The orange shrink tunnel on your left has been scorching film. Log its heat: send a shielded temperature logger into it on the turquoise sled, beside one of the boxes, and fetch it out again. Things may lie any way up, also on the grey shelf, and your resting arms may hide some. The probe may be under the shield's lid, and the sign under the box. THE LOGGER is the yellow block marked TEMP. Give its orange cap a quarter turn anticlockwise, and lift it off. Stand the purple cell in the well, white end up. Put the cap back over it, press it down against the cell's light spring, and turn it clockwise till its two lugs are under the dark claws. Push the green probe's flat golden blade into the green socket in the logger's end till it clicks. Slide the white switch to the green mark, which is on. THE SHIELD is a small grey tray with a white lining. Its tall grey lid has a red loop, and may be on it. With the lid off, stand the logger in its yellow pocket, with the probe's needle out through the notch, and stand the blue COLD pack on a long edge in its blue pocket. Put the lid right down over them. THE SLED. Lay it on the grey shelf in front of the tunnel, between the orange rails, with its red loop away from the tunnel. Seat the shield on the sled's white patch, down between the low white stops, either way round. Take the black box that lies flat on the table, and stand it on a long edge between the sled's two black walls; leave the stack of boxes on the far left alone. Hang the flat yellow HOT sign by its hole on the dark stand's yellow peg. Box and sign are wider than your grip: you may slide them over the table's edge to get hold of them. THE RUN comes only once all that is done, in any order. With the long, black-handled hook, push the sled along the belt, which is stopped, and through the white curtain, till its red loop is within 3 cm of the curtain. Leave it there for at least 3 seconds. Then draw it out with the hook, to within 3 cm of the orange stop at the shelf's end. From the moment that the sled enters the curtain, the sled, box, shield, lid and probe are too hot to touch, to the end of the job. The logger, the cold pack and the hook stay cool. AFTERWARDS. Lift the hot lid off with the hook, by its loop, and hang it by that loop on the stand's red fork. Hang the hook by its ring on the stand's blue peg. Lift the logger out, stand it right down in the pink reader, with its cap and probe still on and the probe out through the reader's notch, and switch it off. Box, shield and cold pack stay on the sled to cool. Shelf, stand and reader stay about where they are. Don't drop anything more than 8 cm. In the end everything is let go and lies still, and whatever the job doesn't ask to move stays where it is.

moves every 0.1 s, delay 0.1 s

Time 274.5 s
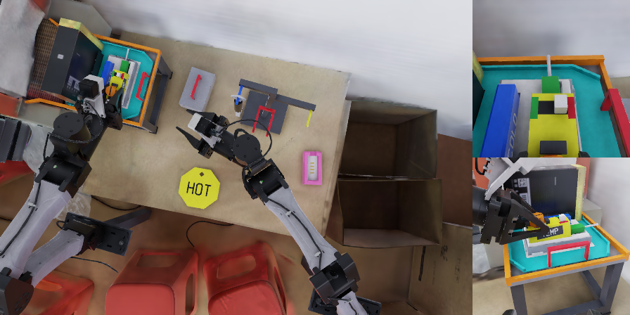C585 R471686285414511551551500586044 L427697308526541587596500472030

hold
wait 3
L499506499495500502490
L499510498492500503490
L499510499491500503490
L500511499490500503490
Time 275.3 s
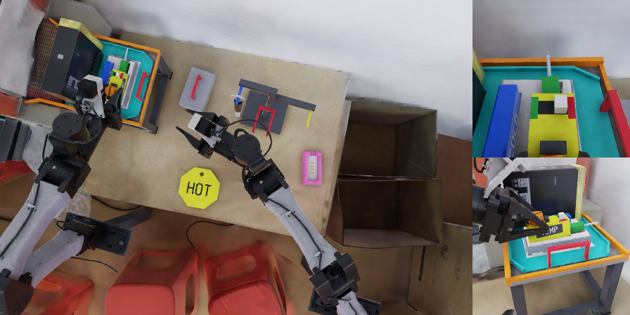C585 R471686285414511551551500586044 L427696307526542587596500472030

L500509502491500503490
L500507504492500502490
L501507506493500502490
L502510507494499502490
L503516506493500502490
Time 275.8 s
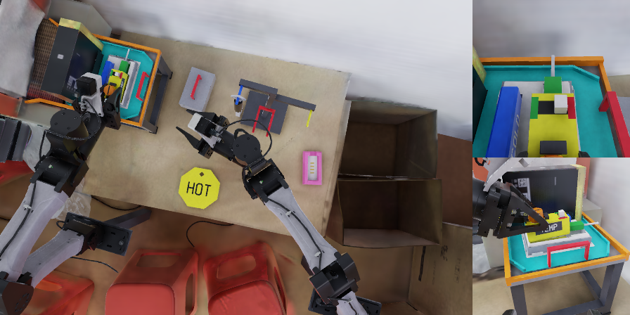C585 R471686285414511551551500586044 L427695307525545586596500472030

L503518506494500502490
L502519506494499502490
L502519506494499502490
L502519506494499502490
L502519506494500502490
L502519506494500502490
L502519505494500502490
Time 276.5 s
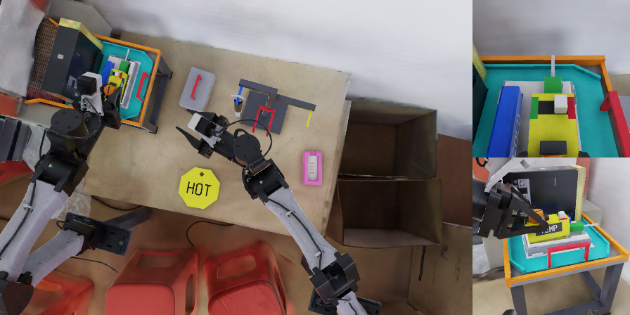C585 R471686285414511551551500586044 L427696308524546585596500473030

L501514502495500501490
hold
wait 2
L500501500499500500514
L500501500499500500513
L500501500499500500512
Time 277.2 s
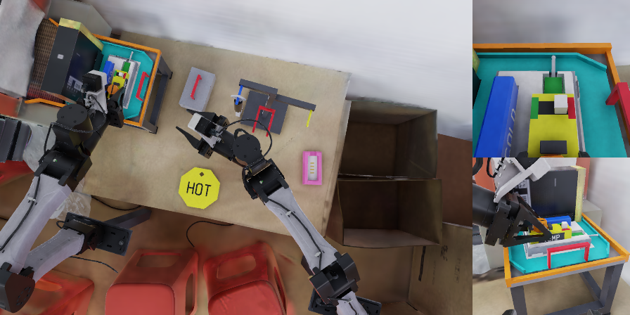C585 R471686285414511551551500586044 L427700309523551583596500473036

L501497501
L501496501
L501496501
L501496501
L501496501
L499491496500501501500
L497487492497501501500
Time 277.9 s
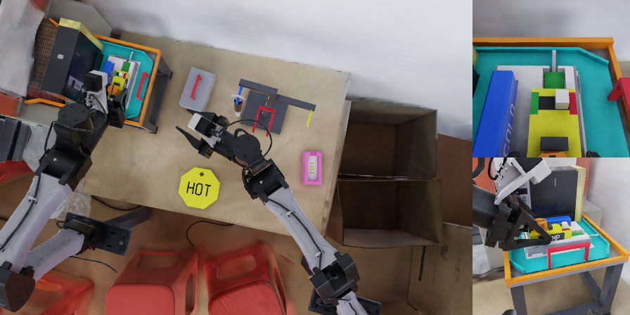C585 R471686285414511551551500586044 L427701308523552582596500473041

L497480488497501502500
L496476485497501502500
L497465485497501501500
L497456487497501501500
L501460500493502503500
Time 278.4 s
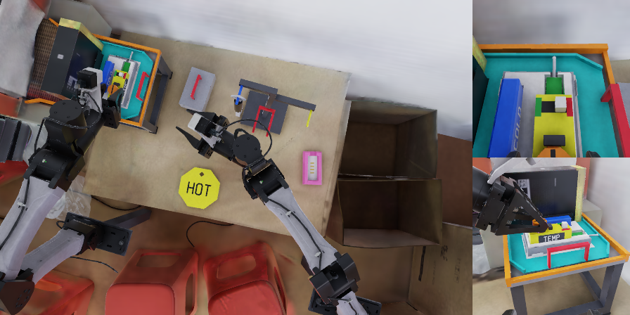C585 R471686285414511551551500586044 L426692307522555580596500474041

L503473511488502504500
L505499520481502507500
L504525520476502508500
L500535512476502508500
L494527498480502506500
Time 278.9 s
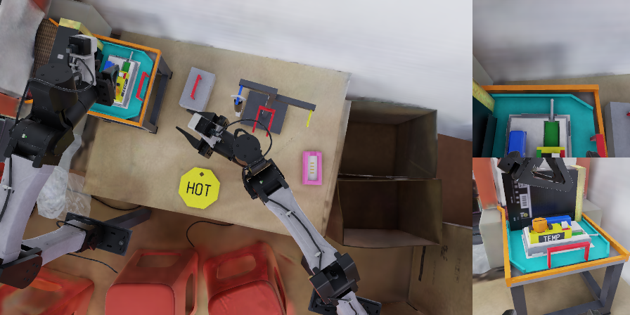C585 R471686285414511551551500586044 L430680317520564574597501474041

L491515488485502504500
L492512486490502503500
L495515489494502502500
L498516492496503501500
L498517493496503501500
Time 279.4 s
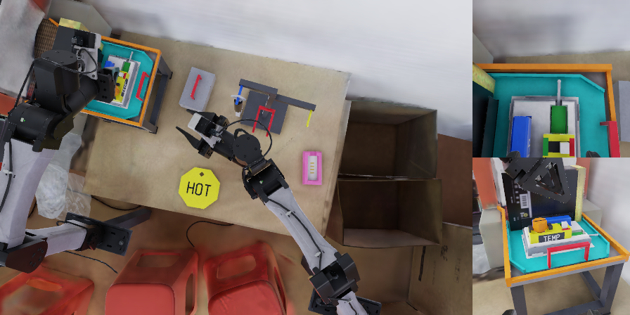C585 R471686285414511551551500586044 L428684316516574566597501475041

L498518493496503501500
L498517493497503501500
L498517493497502501500
L498515494497502501500
L498509495
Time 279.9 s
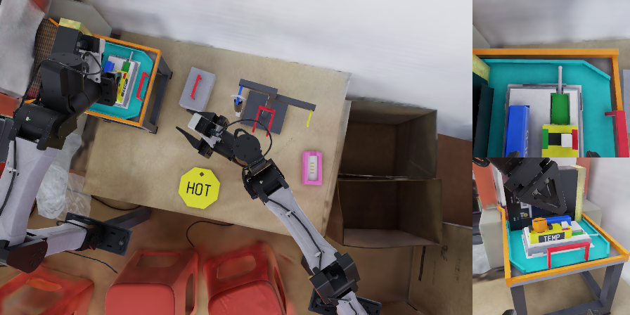C585 R471686285414511551551500586044 L427689315515577562597501475041

L499507496
L499507496
L499507496
L499507496
L499507496
L499504497
hold
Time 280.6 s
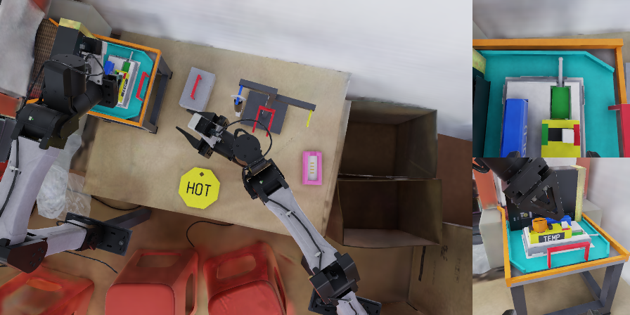C585 R471686285414511551551500586044 L427692313515579560597501474041

L500495500503502499500
L500493500503501499500
L501494500
L501495501
hold
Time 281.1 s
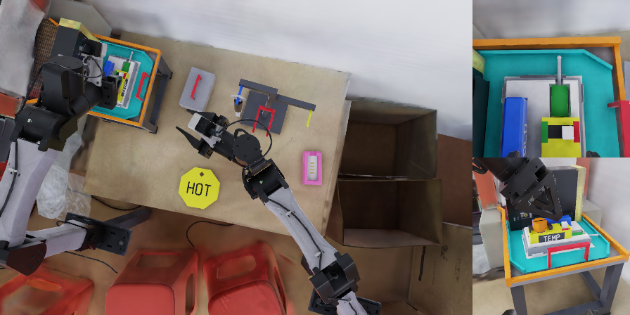C585 R471686285414511551551500586044 L427691313516577561596501473041

hold
hold
L502503505501501500500
L503505510
L503506510
L502511510
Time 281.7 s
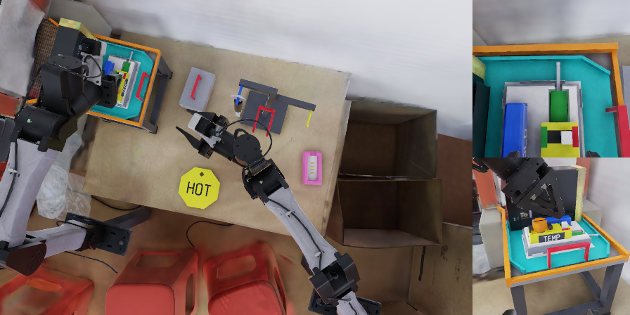C585 R471686285414511551551500586044 L427690314517576563596501472041

L501514510
L501518511
L501520510497500500500
L501523508496500501500
L501525507495500501500
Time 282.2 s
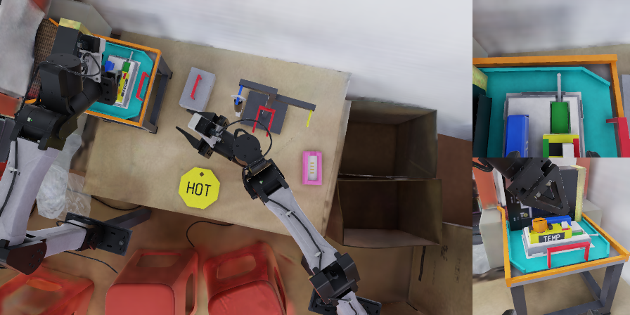C585 R471686285414511551551500586044 L427690316518574565596501472041

L501527507494500501500
L501525506494500501500
L501523505494500502500
L501520503495500502500
L501519503495500502500
